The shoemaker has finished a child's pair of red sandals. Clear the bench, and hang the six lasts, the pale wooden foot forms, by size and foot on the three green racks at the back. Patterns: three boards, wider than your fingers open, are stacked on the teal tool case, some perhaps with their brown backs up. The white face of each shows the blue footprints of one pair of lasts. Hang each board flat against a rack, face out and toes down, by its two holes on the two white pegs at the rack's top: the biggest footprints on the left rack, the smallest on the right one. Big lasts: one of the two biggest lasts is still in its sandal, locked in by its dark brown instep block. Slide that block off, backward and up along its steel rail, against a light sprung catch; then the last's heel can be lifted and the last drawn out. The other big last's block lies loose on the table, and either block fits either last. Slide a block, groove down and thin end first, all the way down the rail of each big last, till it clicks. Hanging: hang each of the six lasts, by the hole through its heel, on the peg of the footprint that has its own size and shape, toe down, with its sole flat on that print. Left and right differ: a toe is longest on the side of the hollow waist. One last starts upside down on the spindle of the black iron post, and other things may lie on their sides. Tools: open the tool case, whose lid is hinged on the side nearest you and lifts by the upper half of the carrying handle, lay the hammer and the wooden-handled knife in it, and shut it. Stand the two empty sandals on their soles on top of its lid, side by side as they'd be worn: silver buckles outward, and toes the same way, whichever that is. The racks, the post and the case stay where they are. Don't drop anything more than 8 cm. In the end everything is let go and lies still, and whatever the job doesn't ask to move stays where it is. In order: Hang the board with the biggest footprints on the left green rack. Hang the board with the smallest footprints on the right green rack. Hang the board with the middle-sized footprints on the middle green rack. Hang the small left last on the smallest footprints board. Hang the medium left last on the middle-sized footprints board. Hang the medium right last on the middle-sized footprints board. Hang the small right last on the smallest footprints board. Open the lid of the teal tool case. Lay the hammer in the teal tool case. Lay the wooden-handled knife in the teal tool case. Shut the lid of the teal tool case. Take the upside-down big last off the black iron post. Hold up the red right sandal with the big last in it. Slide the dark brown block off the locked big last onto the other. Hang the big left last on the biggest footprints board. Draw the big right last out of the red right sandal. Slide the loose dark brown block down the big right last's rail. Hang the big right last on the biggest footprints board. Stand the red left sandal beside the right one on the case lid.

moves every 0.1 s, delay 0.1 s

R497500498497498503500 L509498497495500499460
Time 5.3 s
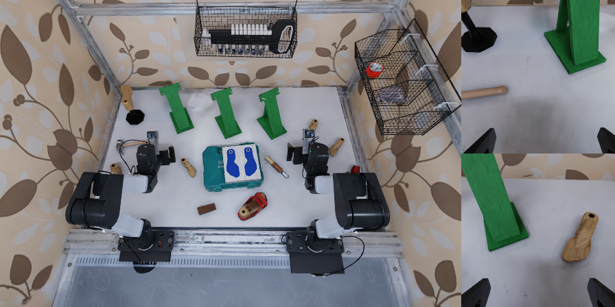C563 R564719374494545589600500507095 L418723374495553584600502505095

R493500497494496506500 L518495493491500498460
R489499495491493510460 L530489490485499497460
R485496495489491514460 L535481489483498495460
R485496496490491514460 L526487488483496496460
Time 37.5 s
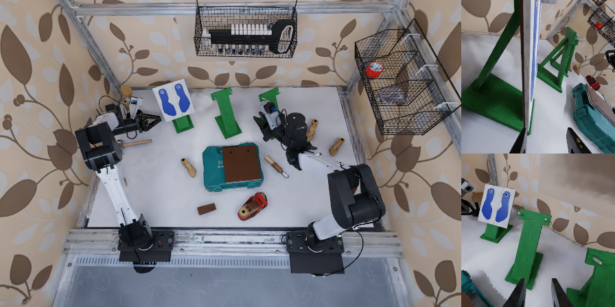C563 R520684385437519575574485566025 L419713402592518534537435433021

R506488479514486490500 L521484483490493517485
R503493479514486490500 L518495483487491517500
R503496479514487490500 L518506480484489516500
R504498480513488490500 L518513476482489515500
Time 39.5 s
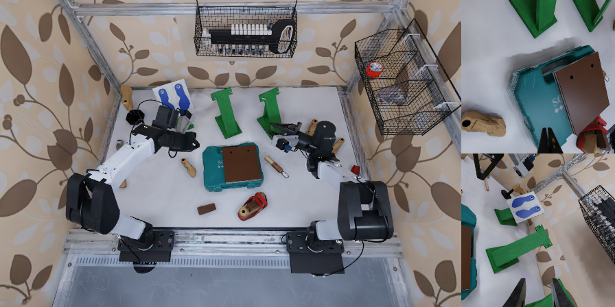C563 R528682368415508552522416550025 L465702358548584525587457478002

R499526476516490490500 L506518472486485522500
R498528477514491491500 L505519475487486522500
R499533477514490491500 L505525473486486523500
R498535475516490491500 L504529472485486525500
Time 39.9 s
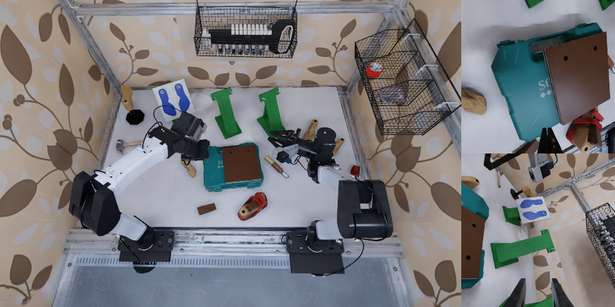C563 R528688363412509547511408538025 L474703350537591519593465488002

R499534476515491492500 L501528474486487524500
R498536474516490492500 L501527475487487524500
R498537473518490492500 L499527476487487524500
R498536474517491492500 L497527478489488524500
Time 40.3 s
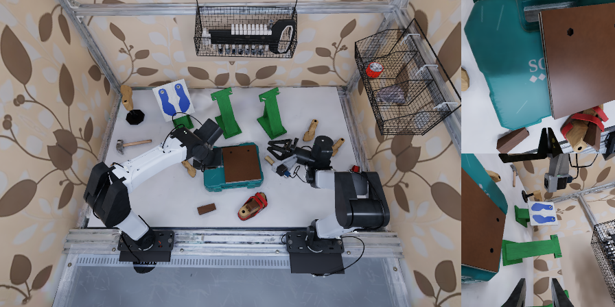C563 R528700358410510542501403526025 L481709342523597510597478498002

R498537472517491493500 L493525482490490522500
R498533474518491494500 L487521488493492520500
R498531475516491495500 L484517493495493518500
R498523478514492496500 L484515495496495517500
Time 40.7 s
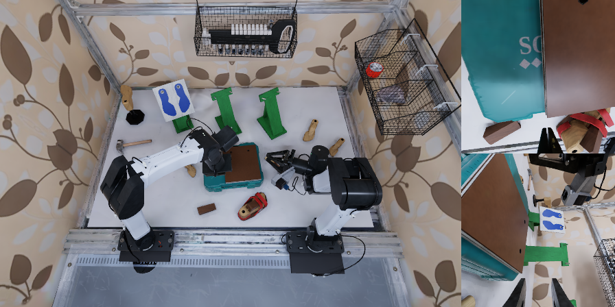C563 R527712352408512537493401514025 L485713337513599503599486506002

R498516481514492497500 L486519496497497515500
R499513483513493497500 L487522498498498514500
R499514483510494498500 L487524499499498513500
R499510484507494499500 L486521500500499513500
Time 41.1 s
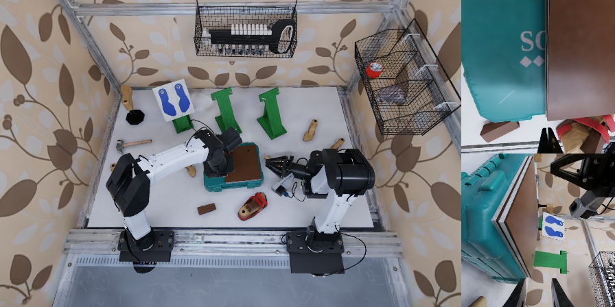C563 R527716350407511535489401500025 L486716336510599500599490508002

R499510486503495500500 L487520500500499512500
R499509488501496500500 L488520500500499512500
R499511488499497500500 L489521500499499512500
R499512489 L490521500499499512500
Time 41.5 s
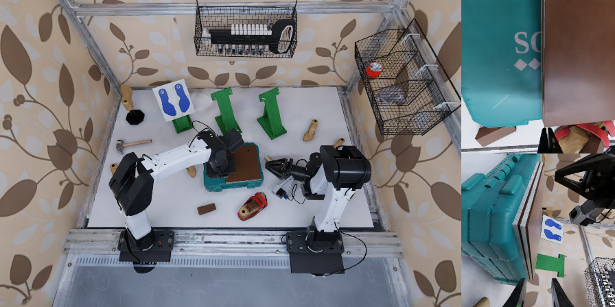C563 R527719349406510533488401495025 L488717337510599501599490509002

R499513490499497501500 L491520500500500512500
R499510490498497501500 L490516501500500511500
R499506491 L488513501501500511500
R500501491 L487511502501499511500
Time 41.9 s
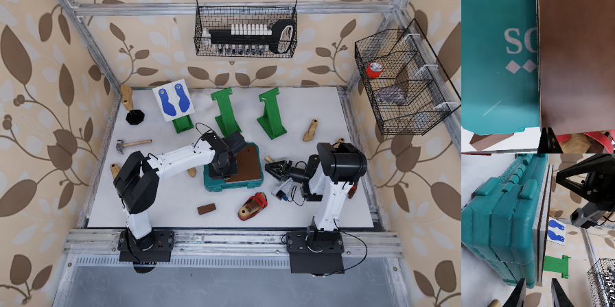C563 R527722348406510533488401496025 L489720336509600500599491508002

R500501491 L486510502501499511500
R500502491 L486510502501499511500
R499502491498498501500 L486510502501500511500
R499502491 L487509501501500510500
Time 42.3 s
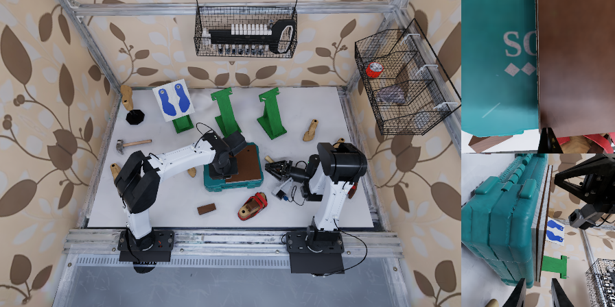C563 R527721348406510532488401495025 L488721337507600501599493509002

R499502493 L488506500500500508500
R499502495 L489505499500500506500
R500502498 L490505499499499505500
R500502499 L492505498499500504500
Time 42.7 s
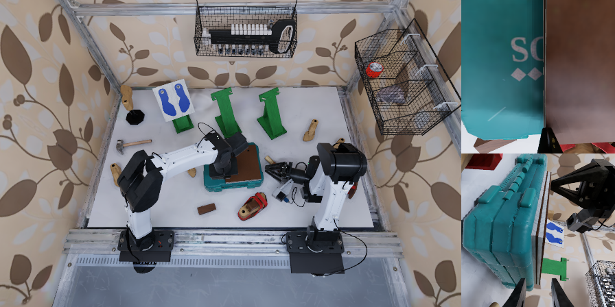C563 R527722346405509531489401495025 L487721337504600502600496508002

L492505498499500504500
L494505497499500503500
L494504497498500503500
L495504497
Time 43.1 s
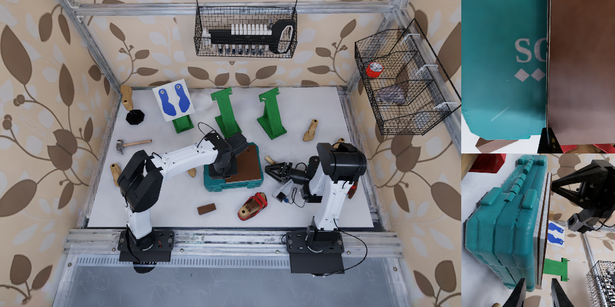C563 R527722346405510531489401496025 L487721337502600502600498508002

L495504497
L496504497
L496504497
L496504496498500502540
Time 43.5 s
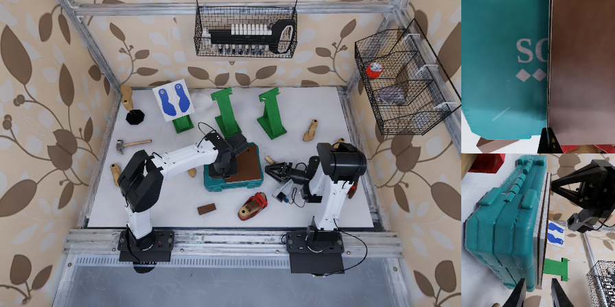C563 R527722346405509531489401496025 L487721337502600502600498508002

L496504496499500501540
L502504497498500498540
L512505499499501494540
L514505500499501493537
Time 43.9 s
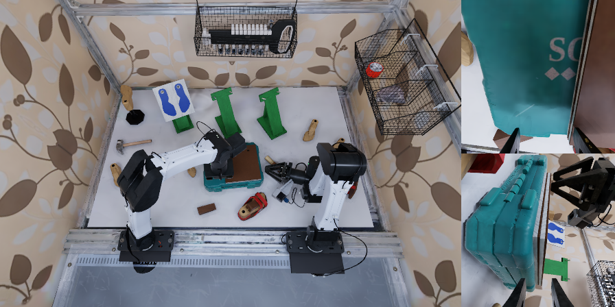C563 R527722346405509531489401496025 L480720337492600501599508509069

L518507501500501492517
L519507501500501491500
L519507501499501491500
L518507500499501492500
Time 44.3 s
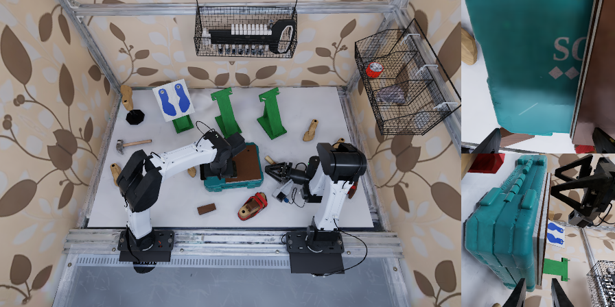C563 R527722346405509531489401496025 L481720337493600501599507509086

L518507500499501492500
L517507500499501492500
L517507500499501492500
L517507500499501492500
L517507500499501492500
L517507500499501492500
L517507500499501492500
L517507499499501492500
L517507500499501492500
L512502500499500492500
L507496501499499492500
L504492501499499492500
L502488501499499492500
L500483501500500492500
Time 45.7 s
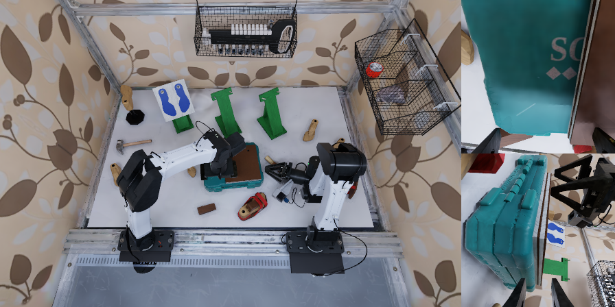C563 R527722346405510531489401496025 L481721337494600500599506510086

L498478500501501493500
L502481499501502493500
L508484498501502493500
L512489499502502492500
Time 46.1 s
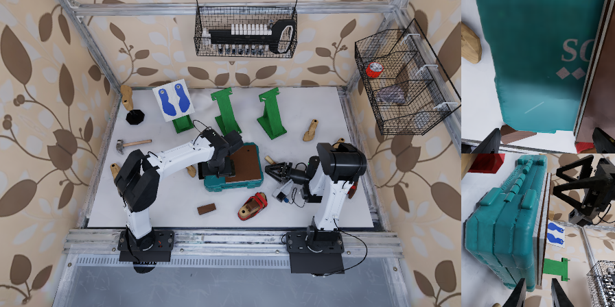C563 R527722346405510531489401496025 L479719337493600499599507511086

L514492500502502492500
L515493501502501492500
L515493501502501492500
L515493501502501492500
L514493501502501492500
L514493502502501492500
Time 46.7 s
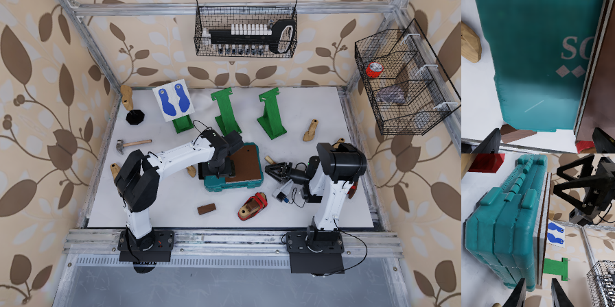C563 R527722346405510531489401496025 L479719337494600499599507510086

L513493501502501492500
L513493501502501493500
L512493501501501493500
L509493500501501494500
L506493500500500496500
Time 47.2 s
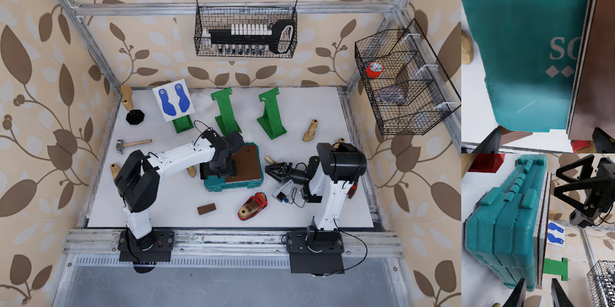C563 R527722346405510531489401496025 L482719337497600500599503510086

L503493500
L501495500
L500496501
L500497501
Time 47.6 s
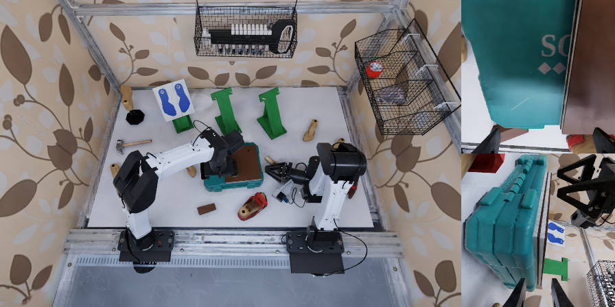C563 R527722346405510531489401496025 L483718337500600500600500510086

L500498501
L500498501
hold
hold
hold
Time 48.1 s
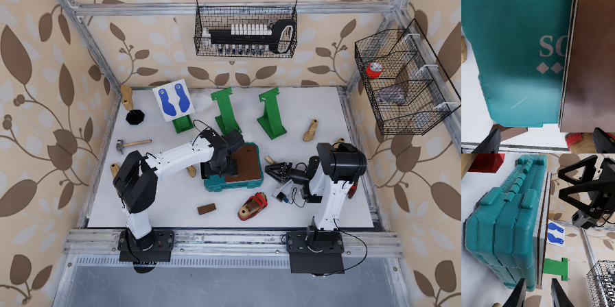C563 R527722346405510531489401496025 L483718337500600500600500510086

hold
hold
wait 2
R499492501500499500500 L495498500
R498484501501498499500 L490495499
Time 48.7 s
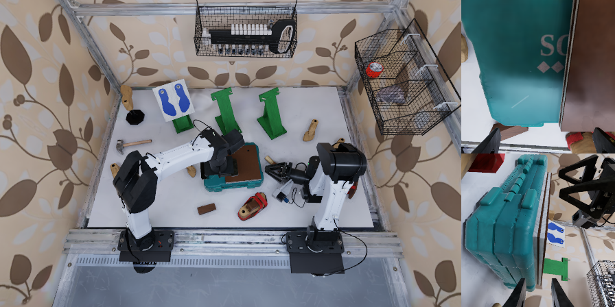C563 R527722346405510531489401497025 L483718337500600500600500510086

R498484502 L491495498
R499494502 L495502498500500500460
R500509501 L498511498499500501460
R500515500 L499518497499500501460
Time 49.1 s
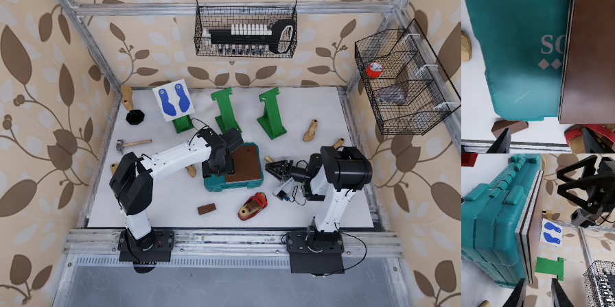C563 R527720346405511531488401497025 L482715337501600501599499510046

R500510501 L500518498499500501460
R499501503505499500500 L503518499499500501469
R499496504506499500500 L505516500499500501490
R499495504506499500500 L506518500
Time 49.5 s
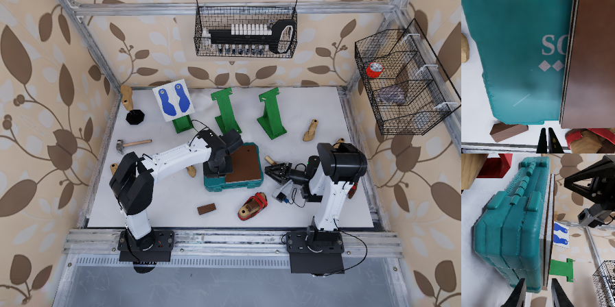C563 R527723346405511531488401499025 L483717337502600502599498510002

R500496503504500500500 L507520499
R500497502503499500500 L509520499
R500497502 L507517500
R500497502 L505513500
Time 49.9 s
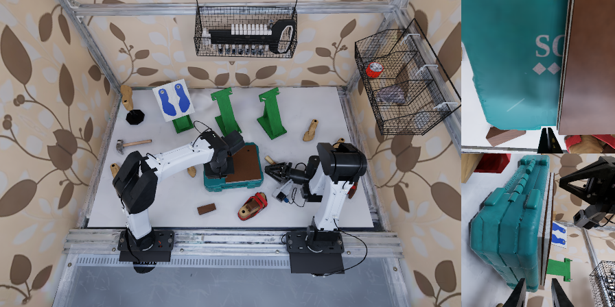C563 R527723346405511531488401497025 L484719337501600501600499509002

R499498501 L504511501
L504510501
L504510501
L504510501
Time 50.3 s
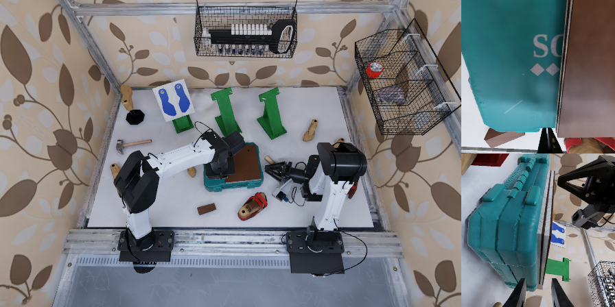C563 R527723347405510531488401496025 L484720337501600501600499510002

L503509500
L502505500
R500498499 L501502500
R500498499
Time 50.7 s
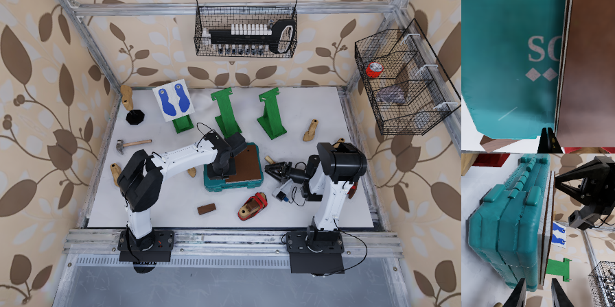C563 R527723347405511530488401496025 L485722337501600501599499510002

hold
hold
hold
hold
L499501499500500500540
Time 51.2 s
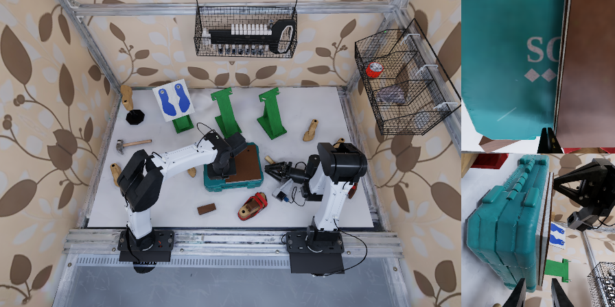C563 R527722347405510530488401496025 L485722337501600501599499510002

L499500499500500500540
L499500499500500500540
L499500499500500500540
L499500499500500500540
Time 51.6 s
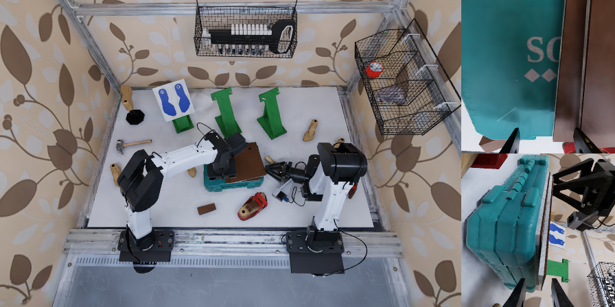C563 R527722347405510530488401496025 L485722337501600501599499510070

L499501499500500500522
L499500499500500500507
hold
hold
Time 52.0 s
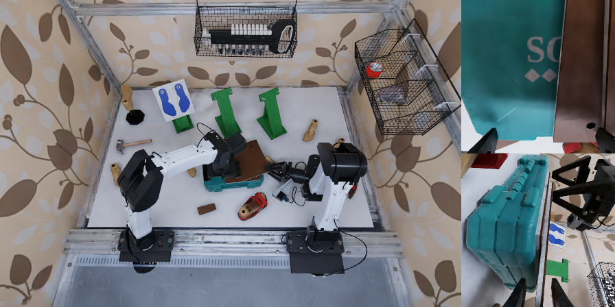C563 R527722347405510530488401496025 L485722337501600501599499510091

hold
hold
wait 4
R503500497497504500500 L496493501
R506500495493507500500 L492488502
